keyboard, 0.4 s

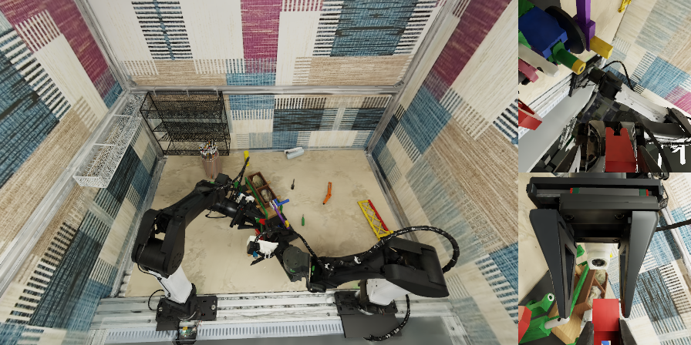R 24 703 329, -46 11 88, 39 -87 31, 20. L -4 706 347, 91 31 -28, 40 -85 35, 45. Camera 889, 0 78 63, 100 0 0

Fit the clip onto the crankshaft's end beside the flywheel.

R> x6 L> a1
